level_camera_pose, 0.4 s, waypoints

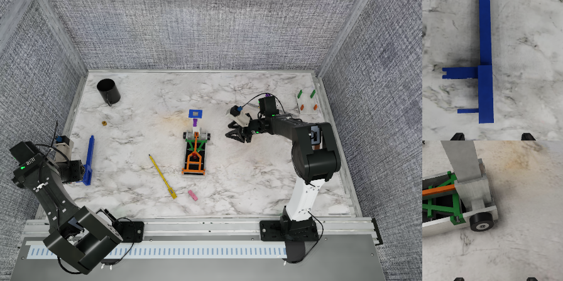R 89 856 520, -82 54 16, 26 10 96, 44. L -445 801 321, -3 90 43, 99 -2 13, 41. Camera 923, 2 87 48, 100 -2 0
R522714380418554516526510596044 L389700330497590543599498513041

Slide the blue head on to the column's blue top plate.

L387702329495592539599499516040
